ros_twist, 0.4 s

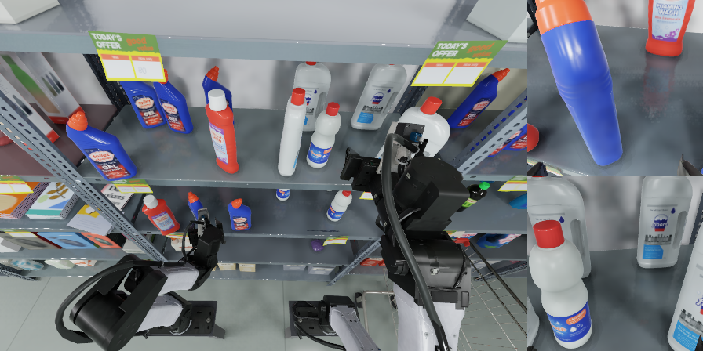R 259 -252 570, 98 -11 -16, -12 -99 -2, 91. L 302 195 146, 88 27 -38, 26 -96 -8, 74. Camera -70 -11 898, 63 -2 -78, 0 -100 2

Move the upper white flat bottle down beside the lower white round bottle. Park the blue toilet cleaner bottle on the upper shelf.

right_twist: {linear: {x: -0.035, y: -0.196, z: -0.006}, angular: {x: 0.00, y: -0.06, z: 0.06}}
right_gripper: {position: 0.091}
left_twist: {linear: {x: -0.005, y: -0.046, z: 0.000}, angular: {x: -0.03, y: 0.15, z: -0.89}}
left_gripper: {position: 0.075}
